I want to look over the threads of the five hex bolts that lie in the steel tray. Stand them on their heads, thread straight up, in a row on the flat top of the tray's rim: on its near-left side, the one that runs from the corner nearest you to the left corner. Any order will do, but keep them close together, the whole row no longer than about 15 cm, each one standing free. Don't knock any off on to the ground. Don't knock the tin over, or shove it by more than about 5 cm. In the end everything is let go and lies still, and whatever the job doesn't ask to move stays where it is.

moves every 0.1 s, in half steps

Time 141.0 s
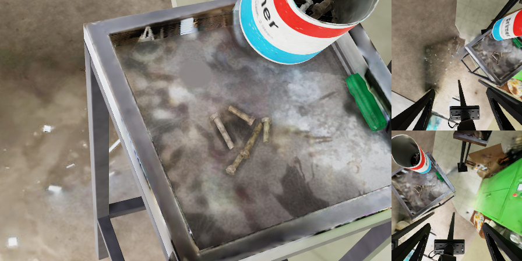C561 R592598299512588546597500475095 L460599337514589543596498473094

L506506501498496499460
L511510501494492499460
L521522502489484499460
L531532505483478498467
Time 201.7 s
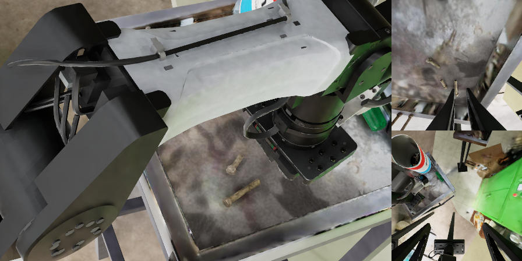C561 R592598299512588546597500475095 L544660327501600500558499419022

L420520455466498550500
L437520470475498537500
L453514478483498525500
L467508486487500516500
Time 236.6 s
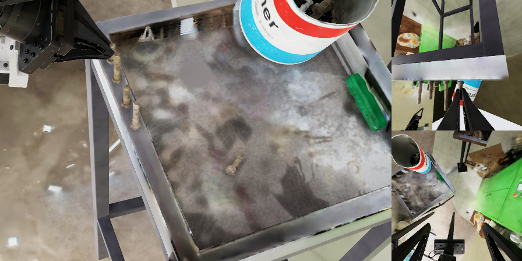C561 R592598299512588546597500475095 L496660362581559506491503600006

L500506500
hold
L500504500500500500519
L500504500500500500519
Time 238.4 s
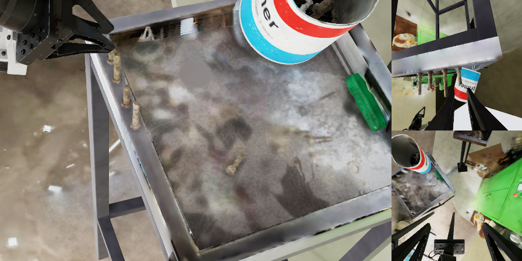C561 R592598299512588546597500475095 L497652363581557510491495599024

L511400501521508506500
L519398494527514513500
L532420480538528523500
L539446471546536534500
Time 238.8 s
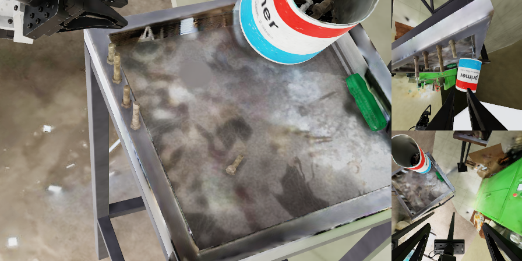C561 R592598299512588546597500475095 L501641362580559510501483598024

L539474466551542541500
L536486469556546544500
L528488476561548544500
L523484480565550544500
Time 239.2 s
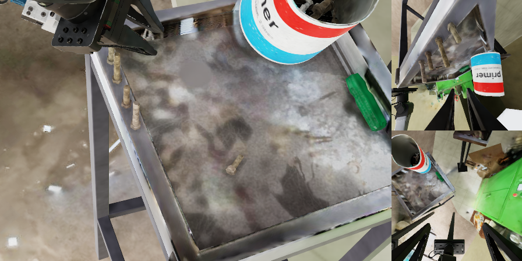C561 R592598299512588546597500475095 L510643354570572504530466589024

L521484484566552542500
L522484487567554540500
L521486488567554540500
L519490489565556539500
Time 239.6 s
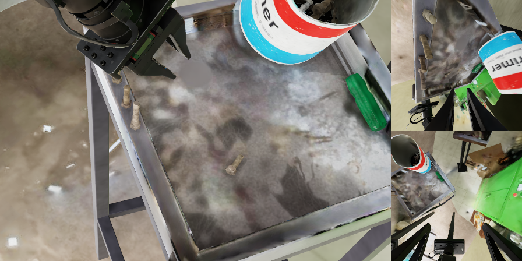C561 R592598299512588546597500475095 L516645348558582504560454565024

L519492489565556539500
L518496491565556539500
L518502491563558539500
L519508494563558539500
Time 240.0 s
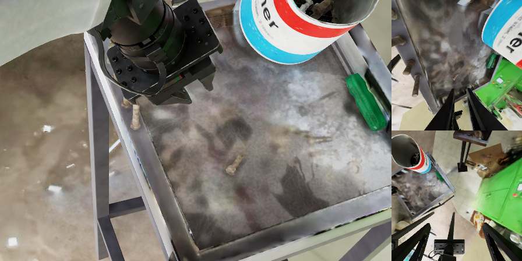C561 R592598299512588546597500475095 L522648342545589508584455531024

L520510496562558538500
L521512499562558538500
L522512500563560536500
L523516503563560536500
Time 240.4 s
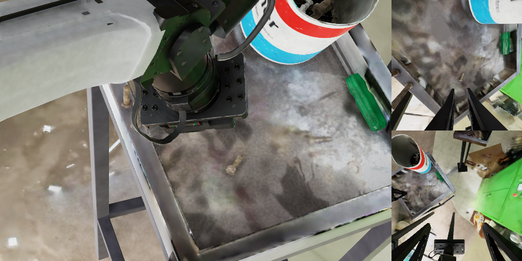C561 R592598299512588546597500475095 L526654337535593514594465498024

L523520503558558536500
L526520506557554533500
L525522513551546528500
L523526516546538525500
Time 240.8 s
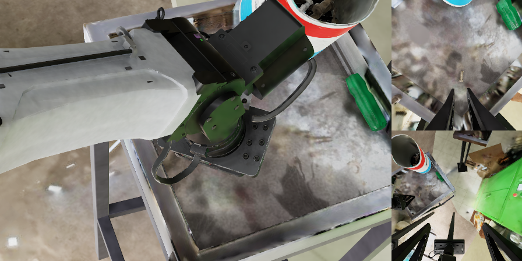C561 R592598299512588546597500475095 L531660332527594523591483463024

L520520523538526519500
L520512528532516512500
L512500529526508506500
L505492530521502504500
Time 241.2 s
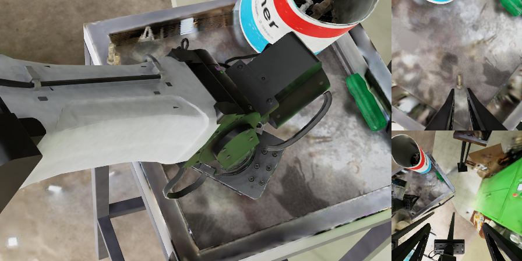C561 R592598299512588546597500475095 L533665331523593529587494450024

L503486526517500502500
L502486523515500501500
L503488521513498500500
L501488521513498500500
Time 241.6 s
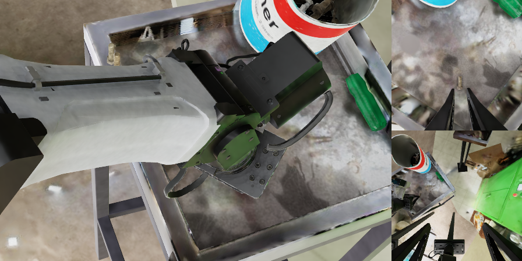C561 R592598299512588546597500475095 L534665332523592530586495450024

L501488521513498502500
L499488520513498502500
L501488521513498502500
L501488521513498502500
L501488521513498502500
L501488521513498502500
L501486521513498502500
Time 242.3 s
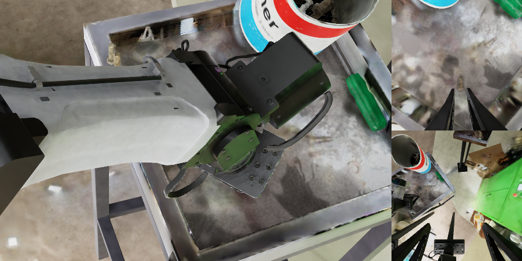C561 R592598299512588546597500475095 L533665333522592532586496450024

L503488517511498501500
L504488513507500499500
L505490512507500499500
L504490509505500498500
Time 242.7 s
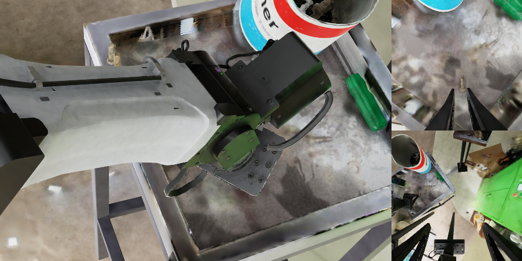C561 R592598299512588546597500475095 L533665333522592533587498450024

L504490509505500498500
L504490509
L504490509
L504490509
L504490509
L504490509
L504490509
L505490507
L505490507
L504492504
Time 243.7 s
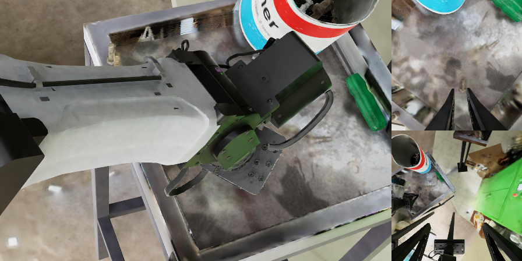C561 R592598299512588546597500475095 L533664334522591535587498450024

L504492504
L504492504
L504492504
L504492504
L505492503
L504492504
L504492504
L505492503
L505492503
L512506508
L519518512504502497500
L523526512
L524526510
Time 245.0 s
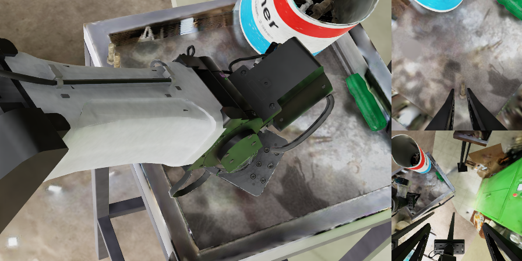C561 R592598299512588546597500475095 L534668335521591535586499450024

L519520507
L513514504502504496500
L509510504
L504512502
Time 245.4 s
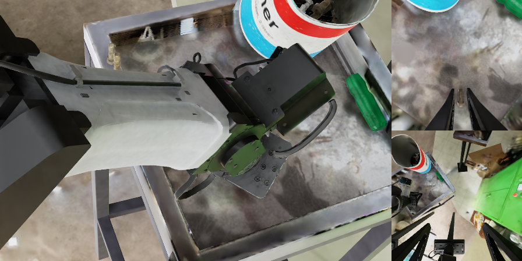C561 R592598299512588546597500475095 L536670336523590536586499449024

L499508497
L496502496
L495502493
L495502493
L495502493
L494502495
L494502495
L494502495
L495502493
L495502493
L496502494
L496500494
L496500494
L496500496
L496500496
L496500496
L496502494
L496504494499500497500
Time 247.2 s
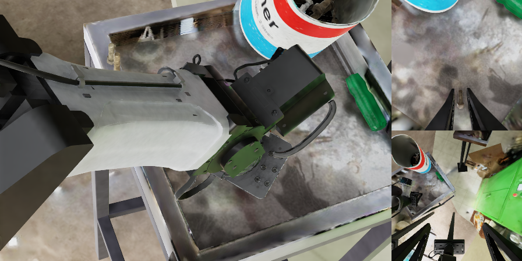C561 R592598299512588546597500475095 L536671336523590536585499448024

L498504495
hold
L500502496501500498476
L500502496500500500476
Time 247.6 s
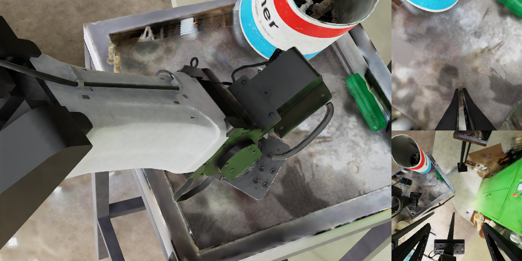C561 R592598299512588546597500475095 L536671336524590537586499448008

L499502497498500499491
L500502496498500499495
L500502496498500499495
L500502496498500499495
L500502496
L500502496
L500502496
L500502496
L499502497
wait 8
L504478502502500496495
L511454505504500491495
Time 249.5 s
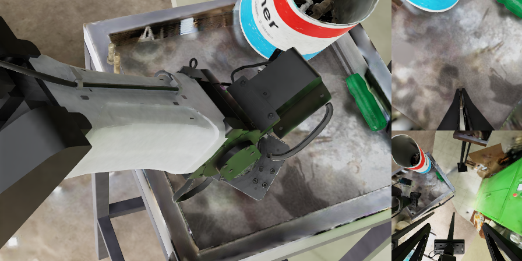C561 R592598299512588546597500475095 L536671336524590536585498448006

L508442502504496493495
L502434501503490495495
L498436495502478496495
L496438491502470496495
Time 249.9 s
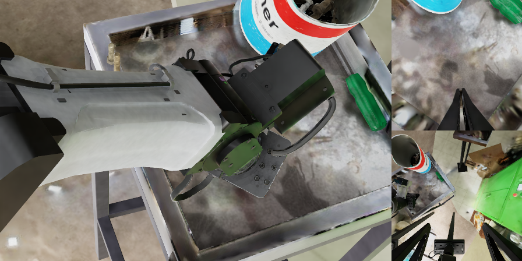C561 R592598299512588546597500475095 L535667334524591535587496451006

L488446483501458498495
L479452483503450499495
L473460482504442500495
L470466483506438501495
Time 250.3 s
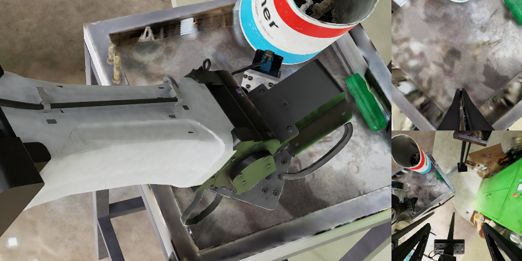C561 R592598299512588546597500475095 L533664329516592536595496468006

L473472487509442500495
L478474491511448501495
L486484497513460502495
L493492501513470502495
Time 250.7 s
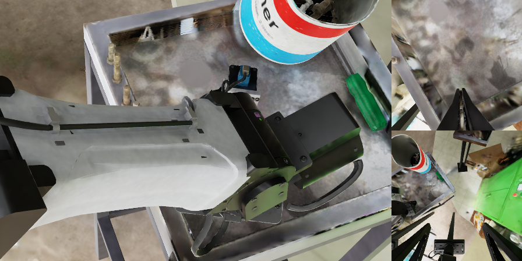C561 R592598299512588546597500475095 L529664323505592538600498492006

L498490508513480502495
L501490512510488503495
L500492513510492503495
L500492513509494504495
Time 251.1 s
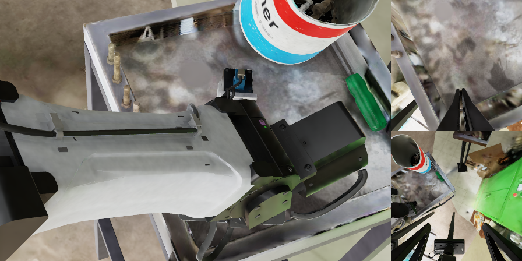C561 R592598299512588546597500475095 L529664323504592540600497497006

L500492513509496504495
L500492513509496504495
L502492514507498504495
L502492514507498504495
L501492512507498504495
L500492513507498504495
L500492513507498504495
L501492512506498505495
L499492511506498505495
L501492512506498505495
L502492514507498504495
L501506516511496505495
L500520518513496509495
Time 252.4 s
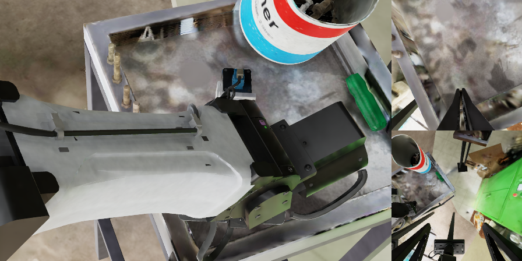C561 R592598299512588546597500475095 L529664323503591541600498498006

L496530512512496508495
L497532505510498507495
L497526505509498504495
L502518510510498503495
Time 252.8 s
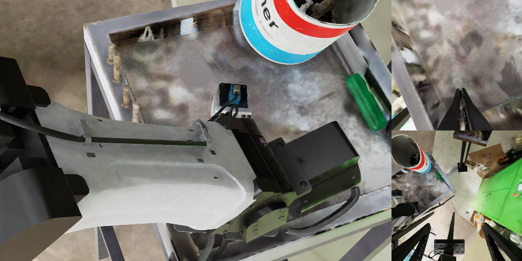C561 R592598299512588546597500475095 L528670322501591541600500498006

L500514513510498503495
L500512513509498504495
L503500508506498501495
L505494503503500499495
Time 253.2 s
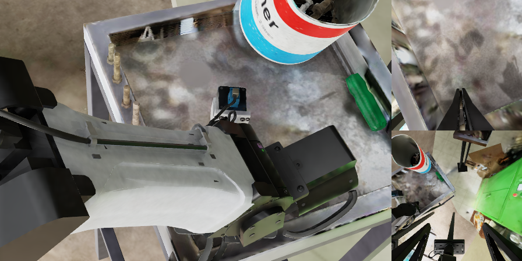C561 R592598299512588546597500475095 L528671323501591541600500498006

L504494502
L504494502
L504494502503500499517
L504494502503500499517
L503494504503500499514
L501494503
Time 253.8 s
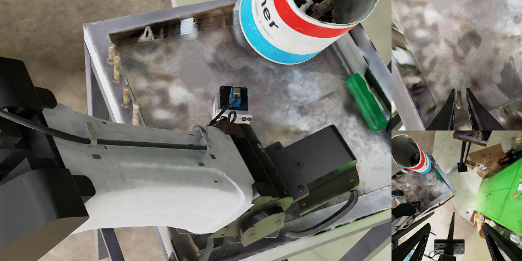C561 R592598299512588546597500475095 L529671323503591542600498498022

L497494501
L497494501
L497494501
L497494501
L497494501
L497494501
L497494501
L499494502
L499494502
L498494504
L498494504
L498494504
L498494504
L498494504
L498494504
L505474507504498496500
L514452512506498492500
L517444511499500493500
L520442510493502496500
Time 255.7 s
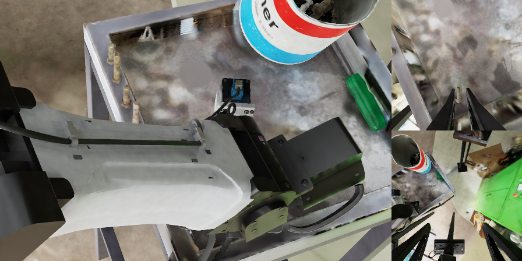C561 R592598299512588546597500475095 L530666323504590542600497498022

L515456505481504502500
L506474496469506509500
L498492490455506513500
L495508484446506518500
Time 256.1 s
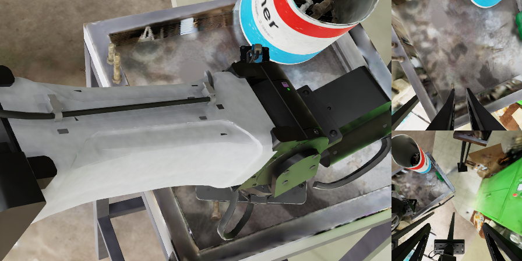C561 R592598299512588546597500475095 L533658325504594533600496497022

L489522472434508521500
L487522464426508519500
L484518461421506514500
L483514458423502511500
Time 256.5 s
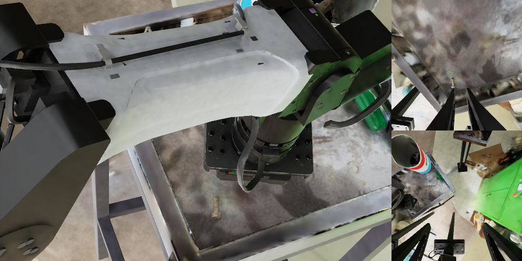C561 R592598299512588546597500475095 L533658324498600504600502497022

L482518460429502507500
L483520462437500504500
L487526469454500502500
L489528477466500501500
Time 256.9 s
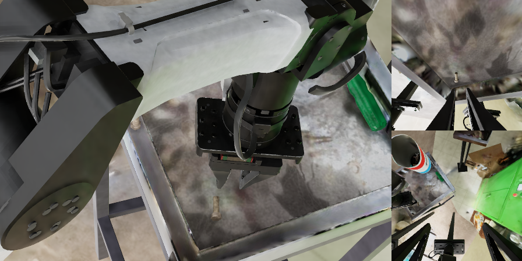C561 R592598299512588546597500475095 L531660322497598481600503498022

L496524482478502500500
L498520486482502500500
L499520488486502502500
L498518490487500503500
